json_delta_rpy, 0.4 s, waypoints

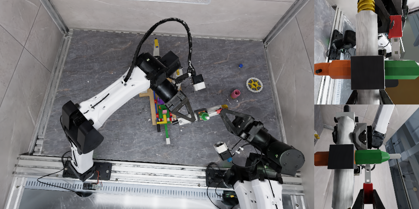R 192 -176 329, 50 84 21, -38 -1 93, 13. L 183 -85 287, -64 -73 -25, -38 1 93, 26. Camera 23 20 829, 34 1 -94, 6 -100 1

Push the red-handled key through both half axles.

{"right": {"position": {"x": -3.0, "y": 5.0, "z": 2.2}, "rotation": {"roll": -0.6, "pitch": -0.7, "yaw": 0.0}, "grip": 0.00}, "left": {"position": {"x": 1.1, "y": 1.2, "z": -0.1}, "rotation": {"roll": 0.2, "pitch": 0.2, "yaw": 0.2}, "grip": 0.13}}
